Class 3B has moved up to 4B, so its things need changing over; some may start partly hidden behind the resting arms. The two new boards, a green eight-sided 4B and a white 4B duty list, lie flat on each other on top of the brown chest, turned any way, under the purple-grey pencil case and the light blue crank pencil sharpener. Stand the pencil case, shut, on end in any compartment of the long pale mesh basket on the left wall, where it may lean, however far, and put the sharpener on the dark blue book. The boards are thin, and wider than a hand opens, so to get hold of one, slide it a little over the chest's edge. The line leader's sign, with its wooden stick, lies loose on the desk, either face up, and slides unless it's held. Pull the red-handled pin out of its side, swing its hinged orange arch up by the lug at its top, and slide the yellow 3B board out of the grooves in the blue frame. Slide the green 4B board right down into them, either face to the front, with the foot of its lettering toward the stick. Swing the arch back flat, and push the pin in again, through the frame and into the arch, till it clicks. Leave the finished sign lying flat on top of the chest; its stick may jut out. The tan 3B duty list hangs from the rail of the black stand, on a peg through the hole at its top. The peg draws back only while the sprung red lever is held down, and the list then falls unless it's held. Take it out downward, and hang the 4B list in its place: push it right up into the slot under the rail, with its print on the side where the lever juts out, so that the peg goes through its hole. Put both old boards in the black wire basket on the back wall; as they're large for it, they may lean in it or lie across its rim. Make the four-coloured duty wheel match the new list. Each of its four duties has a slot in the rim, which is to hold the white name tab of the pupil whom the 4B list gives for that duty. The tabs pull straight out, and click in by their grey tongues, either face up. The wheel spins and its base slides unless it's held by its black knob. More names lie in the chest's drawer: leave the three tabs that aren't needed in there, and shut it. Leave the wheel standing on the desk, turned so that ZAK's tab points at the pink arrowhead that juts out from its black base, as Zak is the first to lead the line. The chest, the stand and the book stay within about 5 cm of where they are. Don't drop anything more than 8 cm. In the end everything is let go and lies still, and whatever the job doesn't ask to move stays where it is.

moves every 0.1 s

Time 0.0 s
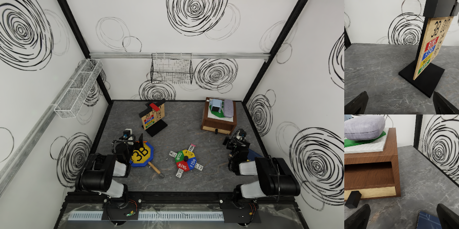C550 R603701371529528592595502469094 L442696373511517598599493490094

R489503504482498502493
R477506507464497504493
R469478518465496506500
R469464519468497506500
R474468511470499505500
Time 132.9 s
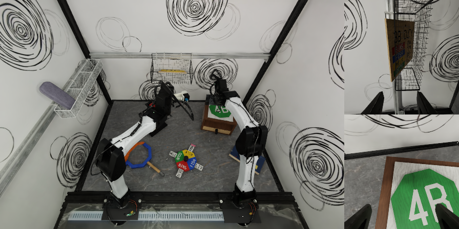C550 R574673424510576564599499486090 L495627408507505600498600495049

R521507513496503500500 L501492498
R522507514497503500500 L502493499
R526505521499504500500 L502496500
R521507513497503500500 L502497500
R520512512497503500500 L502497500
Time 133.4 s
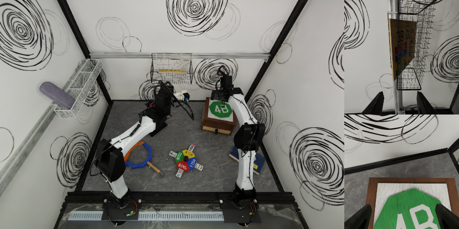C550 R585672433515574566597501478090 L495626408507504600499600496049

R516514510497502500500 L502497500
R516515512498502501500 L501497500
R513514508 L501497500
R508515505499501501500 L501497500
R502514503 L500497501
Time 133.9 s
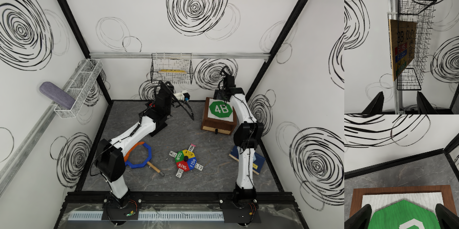C550 R591676438517574565596501474090 L495626408507504600499600496049

R497514503 L500497501
R496514500 L500497501
R496512499 L500497501
R497513497 L500497501
R497510495 L500498501
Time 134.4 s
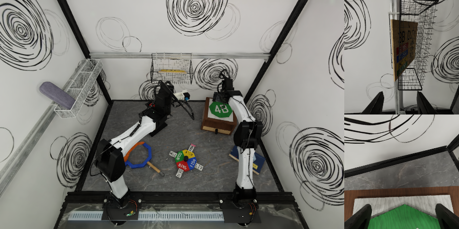C550 R591683438517574565596500474090 L495625408507503600500600497049

R496505496
R496501496
R496493496
R496490496
R496489494 L500502501
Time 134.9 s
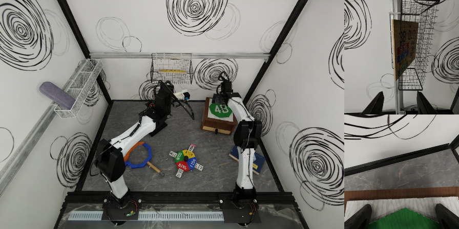C550 R591687439518574565596500474090 L495625408507503600500600497049

R497490494 L500502501
R496490493
R496490493
R496490493
R496490493
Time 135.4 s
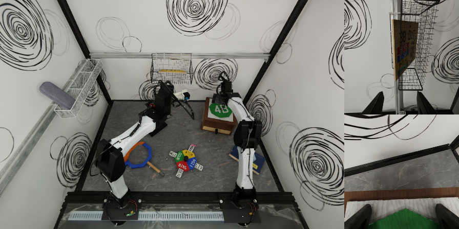C550 R591687439517574565596500474090 L495625408507503600500600497049

R496490493
R497490493
R497490494
R497490494
R496490494
R496490494
R497490494
R497490494
R496490494
R497490494
R497490494
R497490494
R496490494
R497490494
R497490494
R497490494
R496490494
R497496495
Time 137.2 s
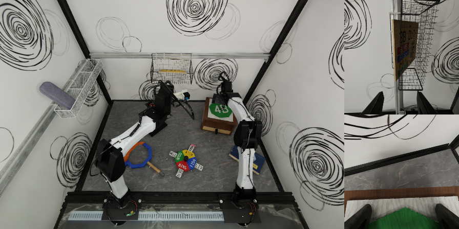C550 R591687439518574565596500474090 L495625408507503600500600497049

R497502495
R497508495
R497514495
R497520495
R497526495496498500500
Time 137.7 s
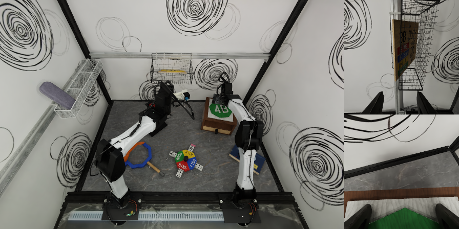C550 R591686439518571568596501473090 L495625408507503600500600497049

R496532493495498500500
R496537491494498501500
R494542484492498501500
R494547480490498501500
R492549473488498502500
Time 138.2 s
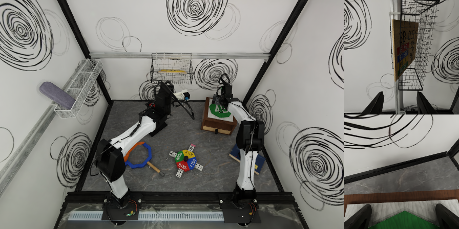C550 R591686440519564574596502473090 L495625408507503600500600497049

R492551467485498502500
R491551461483498502500
R490551456481499502500
R489551453480499502500
R487552451480499502500
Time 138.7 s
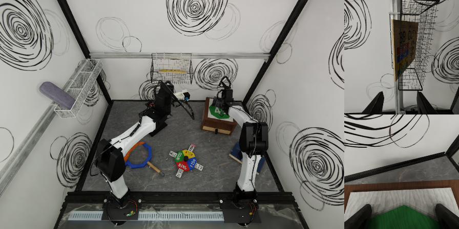C550 R591686434519560577596503473090 L495625408507503600500600497049

R487552450479499502500
R487552450479499502500
R487552450479499502500
R487552449479499503500
R487553448479498503500
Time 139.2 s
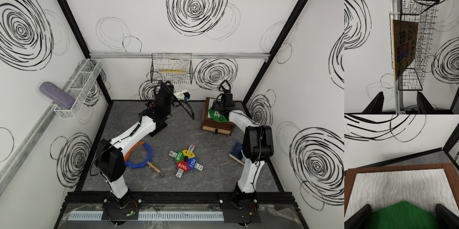C550 R588685425520560578596503473090 L495625408507503600500600497049

R487553448478498503500
R489554456478498502500
R490554463478499502500
R493545471477498502500
R494537474476498502500
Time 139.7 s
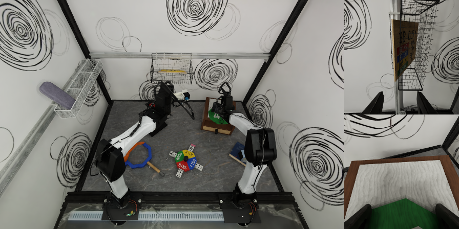C550 R587685421520560577596503473090 L495625408507503600500600497049

R495527479476498502500
R496519485478498502500
R497504493483498502500
R497489499488498502500
R494479487494498501500
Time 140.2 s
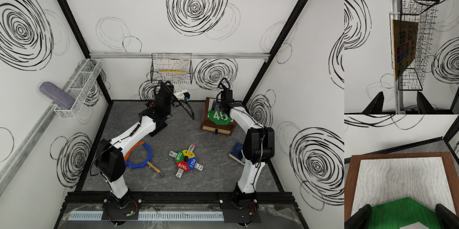C550 R586681420518570569597501474090 L495625408507503600500600497049

R492476474498498501500
R489485457500498500500
R488483450505499499500
R485481453509499499500
R487482459511500498500
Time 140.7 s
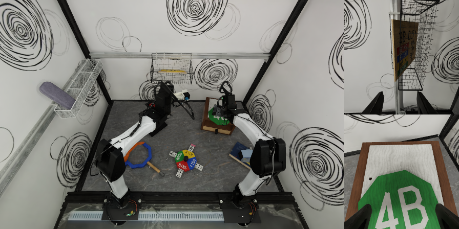C550 R583676404518568571597500476090 L495625408507503600500600497049

R490485463511501498500
R492488464509501498500
R494489472508501498500
R494489477507501499500
R494491479506501499500
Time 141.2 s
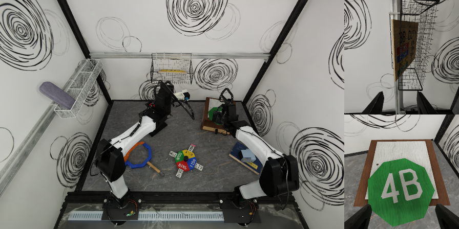C550 R580673391519560578597500476090 L495625408507503600500600497049

R494494480505501499500
R495494482505500500500
R496495485504501500500
R497496488503501500500
R496496489503500500500
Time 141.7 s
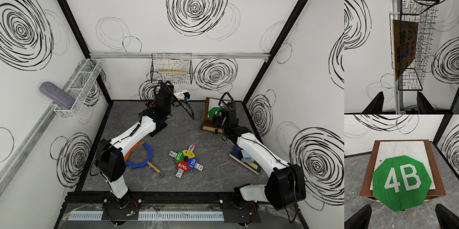C550 R578671386520556581597500476090 L495625408507503600500600497049

R497497489
R497498489
R496497489502500500500
R497499492
R498500494
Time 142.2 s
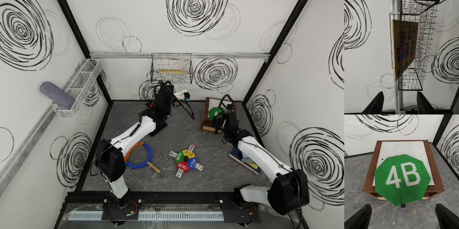C550 R577670383519554582597500477090 L495625408507503600500600497049

R499500497
R499500497
R499500497
R499500497
R499500497
R499500497
R499500497
R499501498
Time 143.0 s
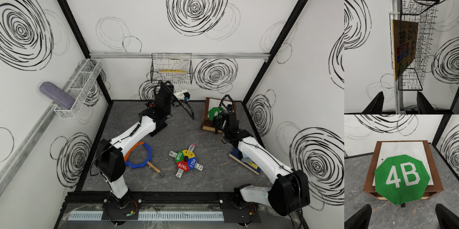C550 R577670382519553582597501477090 L495625408507503600500600497049

hold
hold
hold
hold
R502503499500499483471
R504505498500498467471
